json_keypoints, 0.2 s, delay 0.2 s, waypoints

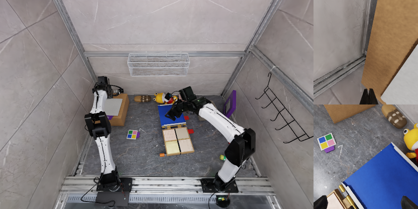R 379 -26 237, 35 57 -74, 85 -53 0, 92. L 605 445 171, 64 20 -75, -74 -12 -66, 0. Camera -122 54 892, 65 1 -76, 1 -100 0
{"right": {"points": [337.0, -94.2, 326.0, 331.5, 3.9, 237.1, 427.0, -55.1, 237.0]}, "left": {"points": [529.2, 421.1, 260.7, 598.1, 443.6, 164.5, 612.9, 446.1, 177.8]}}

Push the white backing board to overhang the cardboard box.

{"right": {"points": [337.0, -93.7, 326.4, 331.6, 4.2, 236.9, 427.9, -55.7, 237.5]}, "left": {"points": [535.9, 417.8, 247.5, 598.2, 438.3, 146.6, 613.9, 440.8, 158.7]}}
